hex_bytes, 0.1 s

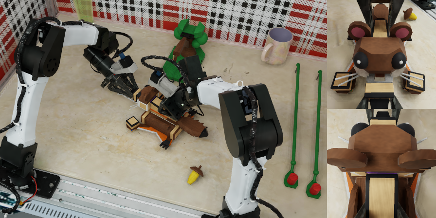R 6 872 730, -53 77 36, 56 0 83, 31. L -94 874 798, 72 49 -49, -55 -2 -83, 30. Camera 952, 0 77 64, 100 0 0

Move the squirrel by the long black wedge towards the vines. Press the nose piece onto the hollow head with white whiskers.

800800800800800800FFF800800800800800800FFF
